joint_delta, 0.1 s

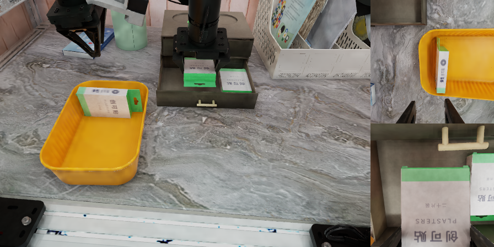R joints 41 122 100 -57 11 37, 361 -22 79, 26 0 -97, 6 -100 2, 71. L joints -25 86 77 -70 3 61, 268 170 170, 15 -11 -98, -99 -7 -14, 34. Camera -163 -16 397, 73 3 -69, 7 -100 3

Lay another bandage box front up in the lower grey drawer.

R498510512505499497496 L502516436523483521501
